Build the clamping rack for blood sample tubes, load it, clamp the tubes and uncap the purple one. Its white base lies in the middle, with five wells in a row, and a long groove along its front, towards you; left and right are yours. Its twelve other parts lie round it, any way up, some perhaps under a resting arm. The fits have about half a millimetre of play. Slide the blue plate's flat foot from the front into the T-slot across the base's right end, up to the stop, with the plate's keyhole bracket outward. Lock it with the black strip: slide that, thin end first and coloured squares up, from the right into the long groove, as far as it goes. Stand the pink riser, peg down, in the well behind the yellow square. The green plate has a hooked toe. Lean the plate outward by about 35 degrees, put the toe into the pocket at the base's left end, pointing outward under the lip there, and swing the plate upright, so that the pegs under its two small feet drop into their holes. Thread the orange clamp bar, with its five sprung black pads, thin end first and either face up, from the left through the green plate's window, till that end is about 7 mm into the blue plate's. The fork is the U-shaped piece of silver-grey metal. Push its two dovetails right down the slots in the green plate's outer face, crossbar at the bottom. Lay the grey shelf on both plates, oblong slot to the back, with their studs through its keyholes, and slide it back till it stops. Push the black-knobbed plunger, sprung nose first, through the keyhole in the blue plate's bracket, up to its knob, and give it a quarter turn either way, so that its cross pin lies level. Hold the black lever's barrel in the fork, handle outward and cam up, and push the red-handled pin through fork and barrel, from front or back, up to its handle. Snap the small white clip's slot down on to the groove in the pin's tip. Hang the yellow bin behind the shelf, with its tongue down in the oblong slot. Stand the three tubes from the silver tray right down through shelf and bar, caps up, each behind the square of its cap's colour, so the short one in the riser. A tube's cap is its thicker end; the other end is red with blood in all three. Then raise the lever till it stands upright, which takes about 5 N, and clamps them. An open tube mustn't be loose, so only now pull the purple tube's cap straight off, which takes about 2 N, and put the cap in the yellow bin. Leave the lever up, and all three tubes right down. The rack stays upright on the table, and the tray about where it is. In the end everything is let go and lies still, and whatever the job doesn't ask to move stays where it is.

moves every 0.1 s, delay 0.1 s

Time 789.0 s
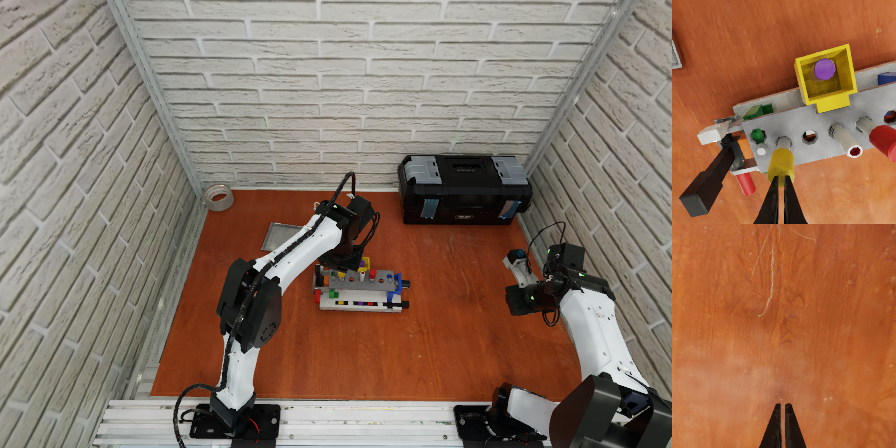C552 R610694343494593536599500517003 L504694364505599513596499471003

L496512494496500502500
L496512494496501502500
L496513494496501502500
L496513494496500502500
L496513494496500502500
L496513494496501502500
L496513494496501502500
L496513494496500502500
L496513494496500502500
L496513494496501502500
L496513494496500502500
L496513494496501502500
L496513494496501502500
L496513494496501502500
L496513494496500502500
L496513494496500502500
L496513493495500502500
L495514493495500502500
L495516492494501503500
L494518491494501503500
L494520490493500504500
L493523490492500504500
L492523489492500505500
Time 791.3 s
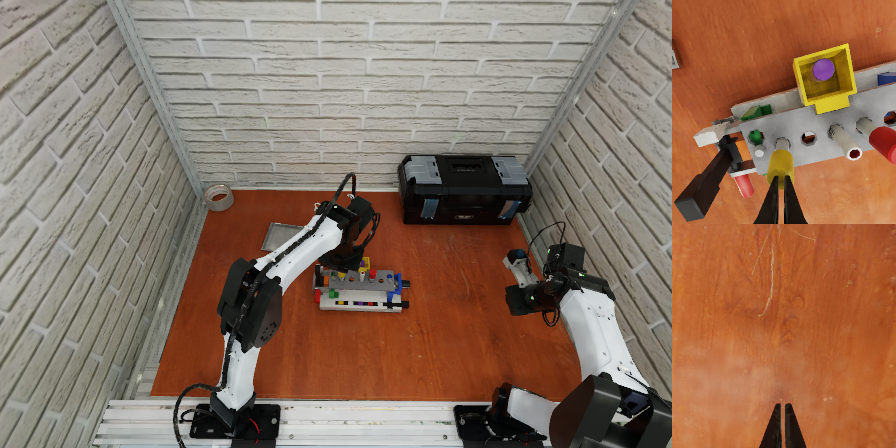C552 R610694343494593536599500517003 L504695364505599513596499471003

L491524489492500505500
L491524489492500505500
L491524489492500505500
L491524489492500506500
L491524489492500506500
L491524489492500506500
L491524489492500506500
L491524489492500506500
L491524489492500506500
R500500500500500500540 L491524489492500506500
R500500500500500500540 L491524489492500506500
R500500500500500500540 L491524489492500506500
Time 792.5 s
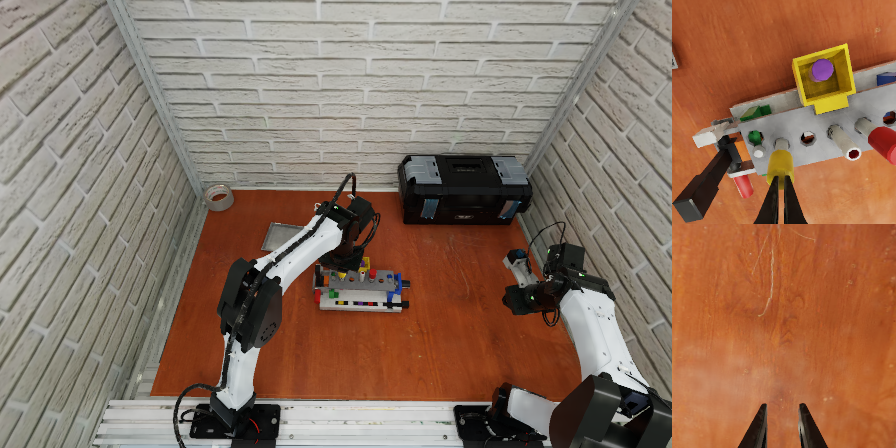C552 R610694343494593536599500517031 L504695364505599513596499471003

R500500500500500500540 L491523489492500506500
R500500500500500500540 L491524489492500506500
R500500500500500500524 L491524489492500506500
R500500500500500500508 L491524489492500506500
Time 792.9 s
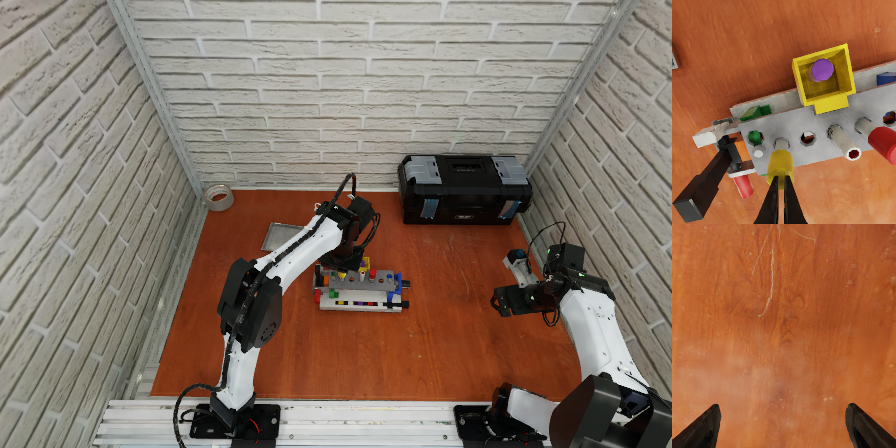C552 R610694343494593536599500517089 L504695364505599513596499471003

L491523489492500506500
L491524489492500506500
L491524489492500506500
L491524489492500506500
L491524489492500506500
L491524489492500506500
L491522490492500505500
L492521490493500505500
L493518491494500504500
L494515493495500503500
L495510494496500503500
L497505496498500502500
L498499497498500501500
L498492498499500500500
L498484498
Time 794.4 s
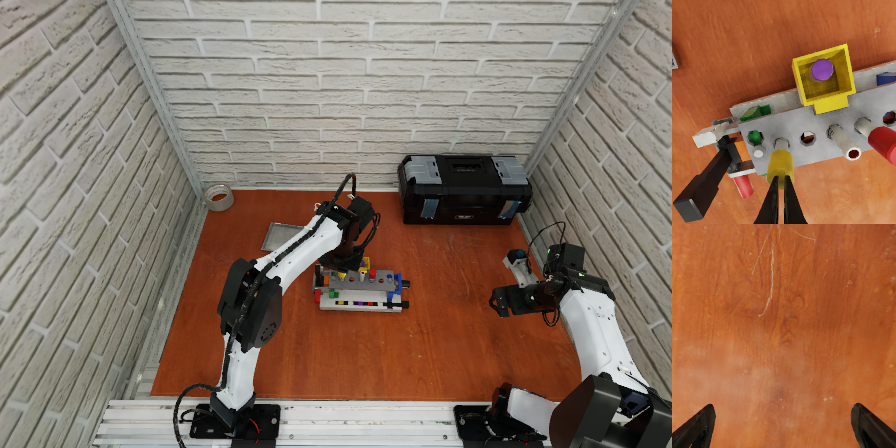C552 R610694343494593536599500517093 L504695364505599513596499471003

L499476498
L494473497501500500500
L488475493
L472483487500499501500
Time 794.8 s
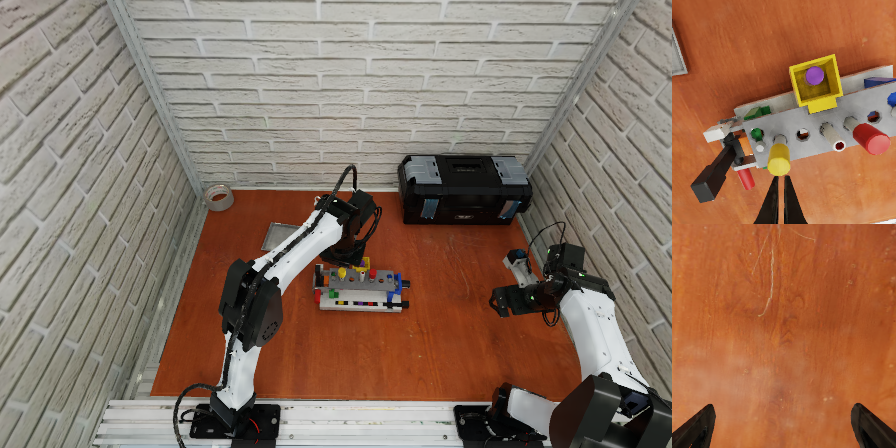C552 R610694343494593536599500517093 L505690365506599514596498471003

L460482486503498500500
L452484484505498499540
L450484489508498497540
L454488492509499496540
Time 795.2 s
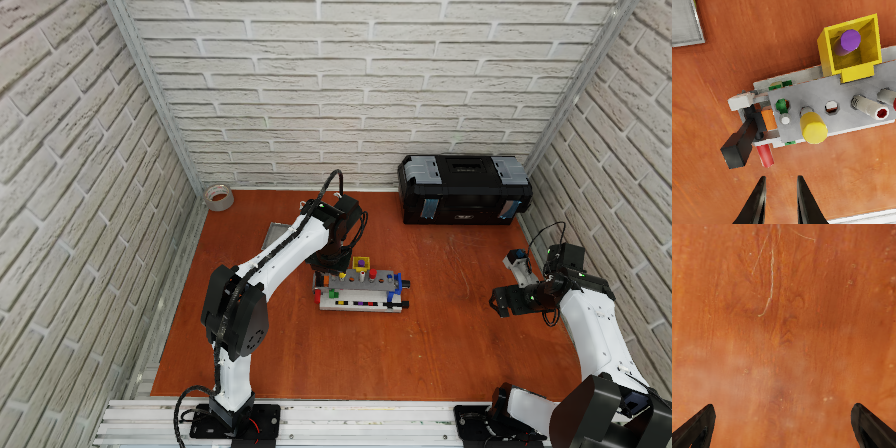C552 R610694343494593536599500517093 L494690359503599512596500473032

L470490497508501497540
L472492497508502497540
L470494496509502497523
L460496491508501497507
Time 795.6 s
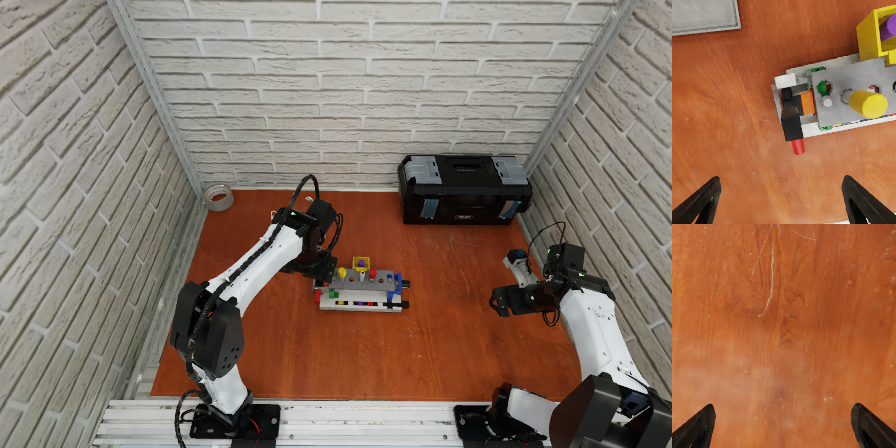C552 R610694343494593536599500517093 L483690357504599516597500475088

L468492495508500497500
L471491497509501497500
L470494495508502497500
L462498490507502497500
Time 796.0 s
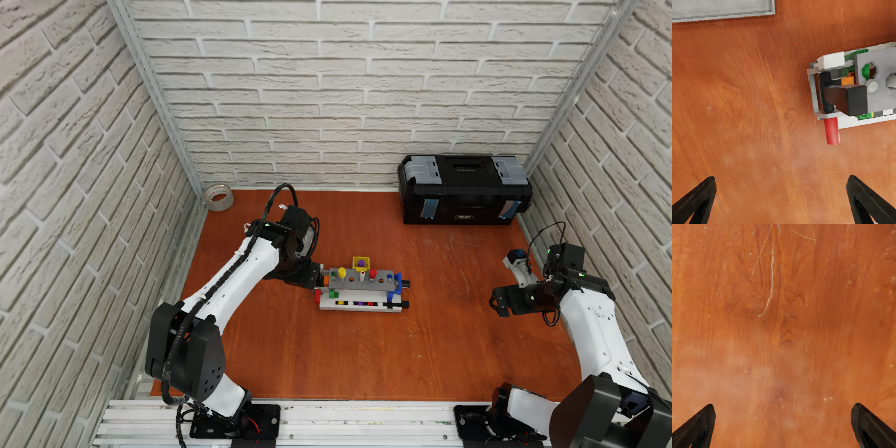C552 R610694343494593536599500517093 L471691354504598520598501478092

L471494493507501497500
L473494493508503497500
L472496493508503496500
L464499490508502496500
